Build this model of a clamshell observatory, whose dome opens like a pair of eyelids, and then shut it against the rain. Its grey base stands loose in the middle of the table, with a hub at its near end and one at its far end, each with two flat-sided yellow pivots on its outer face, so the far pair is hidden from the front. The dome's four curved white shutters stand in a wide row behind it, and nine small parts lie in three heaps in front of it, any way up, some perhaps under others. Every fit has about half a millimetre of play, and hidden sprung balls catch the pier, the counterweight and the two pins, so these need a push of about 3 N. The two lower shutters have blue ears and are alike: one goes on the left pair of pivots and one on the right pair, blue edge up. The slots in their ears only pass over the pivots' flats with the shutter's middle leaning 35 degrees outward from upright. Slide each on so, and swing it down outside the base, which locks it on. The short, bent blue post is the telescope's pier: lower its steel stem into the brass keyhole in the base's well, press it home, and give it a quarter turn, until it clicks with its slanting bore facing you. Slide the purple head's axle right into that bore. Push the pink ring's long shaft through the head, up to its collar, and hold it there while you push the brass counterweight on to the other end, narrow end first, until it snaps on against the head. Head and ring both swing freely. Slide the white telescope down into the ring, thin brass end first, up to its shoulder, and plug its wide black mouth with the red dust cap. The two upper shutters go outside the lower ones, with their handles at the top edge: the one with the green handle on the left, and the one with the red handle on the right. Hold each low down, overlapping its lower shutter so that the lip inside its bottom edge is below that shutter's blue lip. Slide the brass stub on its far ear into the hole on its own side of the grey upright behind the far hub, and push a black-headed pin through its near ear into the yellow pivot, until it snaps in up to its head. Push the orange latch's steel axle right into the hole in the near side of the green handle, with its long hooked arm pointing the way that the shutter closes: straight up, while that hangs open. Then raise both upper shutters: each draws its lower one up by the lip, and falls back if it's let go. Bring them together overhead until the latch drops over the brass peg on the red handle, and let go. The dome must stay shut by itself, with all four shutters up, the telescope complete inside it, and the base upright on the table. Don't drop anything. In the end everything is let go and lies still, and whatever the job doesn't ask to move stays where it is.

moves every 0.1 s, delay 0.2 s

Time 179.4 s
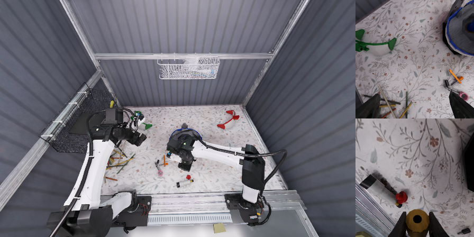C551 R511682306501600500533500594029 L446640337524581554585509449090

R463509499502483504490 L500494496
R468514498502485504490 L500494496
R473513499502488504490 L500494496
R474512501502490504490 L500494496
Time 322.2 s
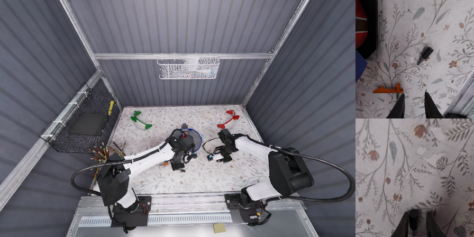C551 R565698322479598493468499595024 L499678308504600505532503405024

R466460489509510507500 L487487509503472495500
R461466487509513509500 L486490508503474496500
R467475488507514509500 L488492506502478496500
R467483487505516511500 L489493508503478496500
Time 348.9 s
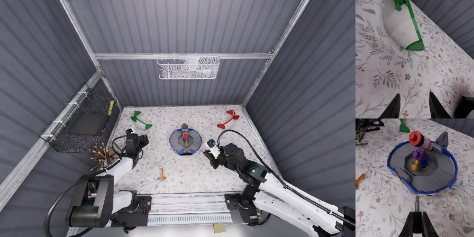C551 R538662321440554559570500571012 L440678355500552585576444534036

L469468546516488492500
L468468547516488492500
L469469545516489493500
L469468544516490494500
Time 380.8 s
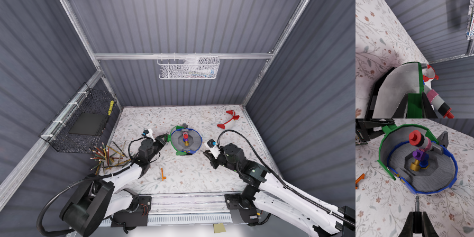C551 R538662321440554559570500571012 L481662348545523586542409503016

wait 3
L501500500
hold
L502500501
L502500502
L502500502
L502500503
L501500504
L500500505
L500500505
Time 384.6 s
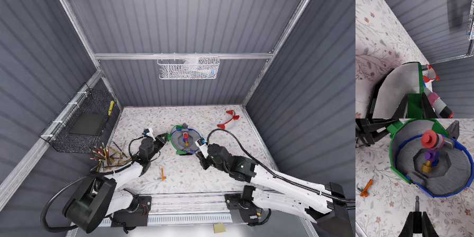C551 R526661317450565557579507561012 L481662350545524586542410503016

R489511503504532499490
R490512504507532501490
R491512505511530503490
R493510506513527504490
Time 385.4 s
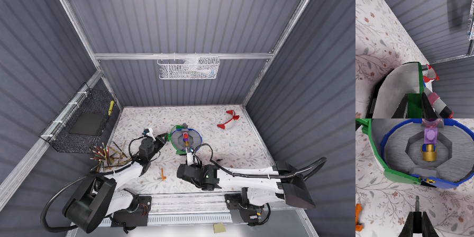C551 R515673314482564575598504520012 L481662350545524586542410503016

R498497505510510503490
R499498504510509502490
R499499503509508501490
R498499503509508501490
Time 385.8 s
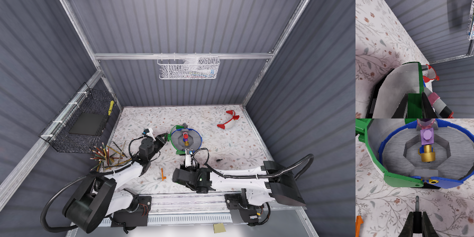C551 R512675314487558580599508511012 L481662350545524586542410503016

R499498503508507501490
R501496504507505500490
R503494503506504499490
R504493503506503498490
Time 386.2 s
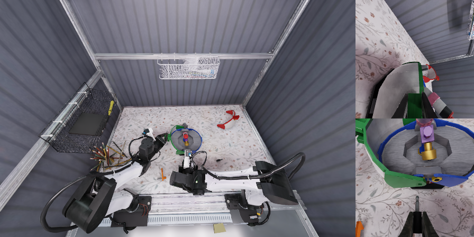C551 R511677314489555583599510506012 L481662350545524586542410503016

R504494503506503498490
R504494502505502497490
R504495502505502497490
R504495502505502497490
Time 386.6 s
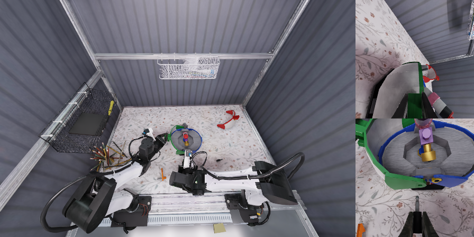C551 R511677315489554583599512505012 L481662350545524586542410503016

R504495502505502497490
R504495502505502497490
R504495502505502497490
R505495502505502496490
R504496502504502497490
R504498501502501497490
R504499501502501497490
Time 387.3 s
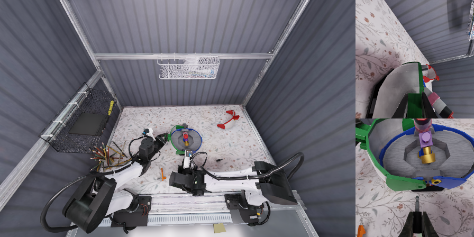C551 R511676315490552585599512505012 L481662350545524586542410503016

R504500500501501497490
R504500500501501497490
R504500500501500497490
R504500500501500497490
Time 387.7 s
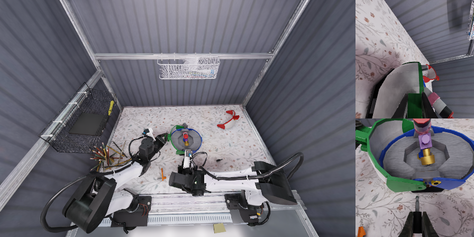C551 R511675315490551585599512504012 L481662350545524586542410503016

R504500500501500497490
R504500500501500497490
R504500500501500497490
R504500500501500497490
R504500500501500497490
R504500500501500497490
R504500500501500497490
R504501500
R503501500
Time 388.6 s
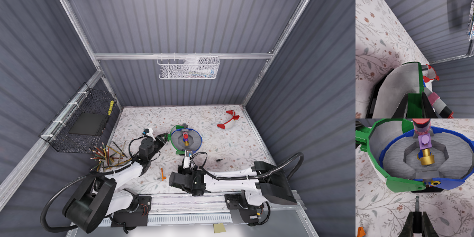C551 R511675315491551585599511504012 L481662350545524586542410503016

R502501500
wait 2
R501501503501500499490
R501501506502500499490
R501501508
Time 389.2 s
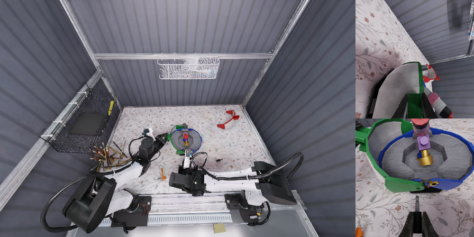C551 R511675315492551586599510504012 L481662350545524586542410503016

R501501509
R501502507
R503503506
R503504505
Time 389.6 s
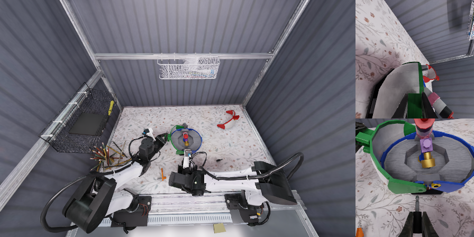C551 R511674316491549586599509506012 L481662350545524586542410503016

R503504505
R503504505
R504504505
R504504504
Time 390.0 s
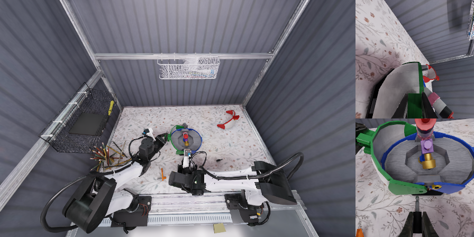C551 R510674316490549587599509506012 L481662350545524586542410503016

R504504504
R504504504
R504504504
R504504504
R503504503
R501503502
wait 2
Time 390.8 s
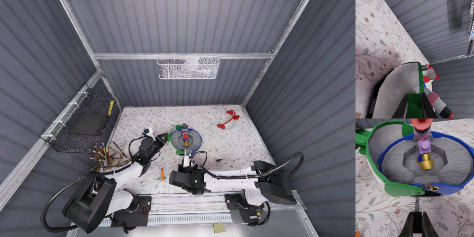C551 R511675317491549587599509505012 L481662350545524586542410503016

hold
hold
R501502500
hold
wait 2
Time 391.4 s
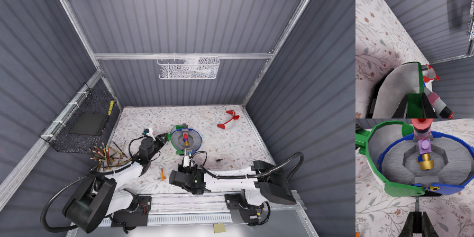C551 R511675317491549587599509505012 L481662350545524586542410503016

hold
R501501501
R501501502
R501501502
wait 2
R499499501
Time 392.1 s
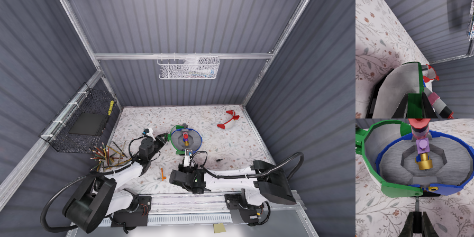C551 R512676318492549587600509504012 L481662350545524586542410503016

hold
R499499502
R499499502
R499500502
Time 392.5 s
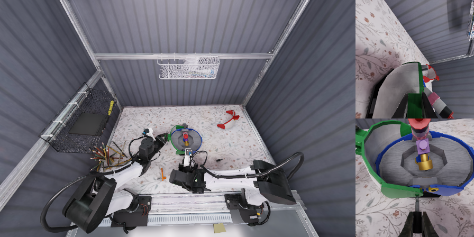C551 R512675318492549587600509504012 L481662350545524586542410503016

hold
hold
hold
hold
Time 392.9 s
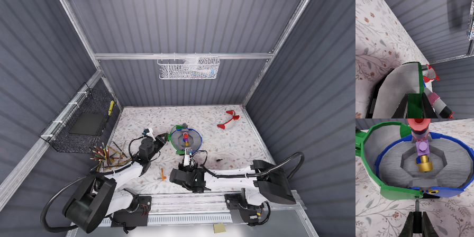C551 R512675319492549587600509504012 L481662350545524586542409503016

R499500500
R499500501
R499500502
R499500503
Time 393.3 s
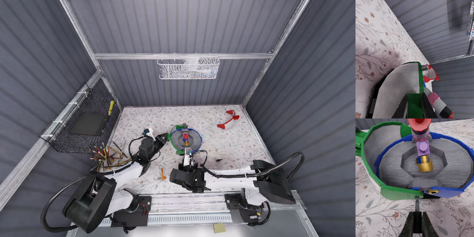C551 R512675319492549587600509504012 L481662350545524586542409503016

R499499504
R499498504
R500497506501501501490
R500497507
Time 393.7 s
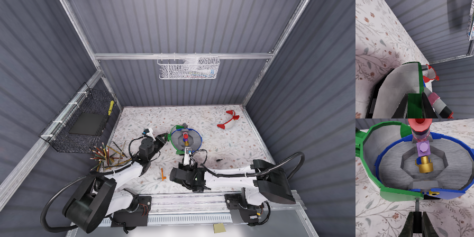C551 R512675320492549587600509504012 L481662350545524586542409503016

R500497507
R501496508502501501490
R501496509
R501495509502502502490
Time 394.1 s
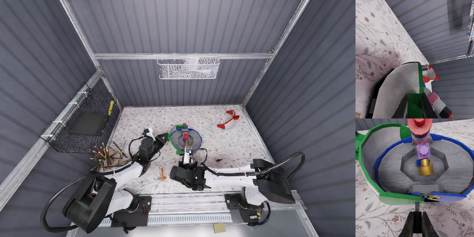C551 R512675321492549587600509504012 L481662350545524586542409503016

R501495511502503503490
R501496510502502502490
R502495511502502501490
R502494512502502501490
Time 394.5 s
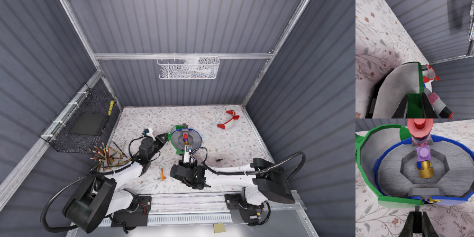C551 R511675323492549587599509504012 L481662350545524586542409503016

R502494511502503501490
R502494509502503502490
R502494507503503501490
R502494507503502501490
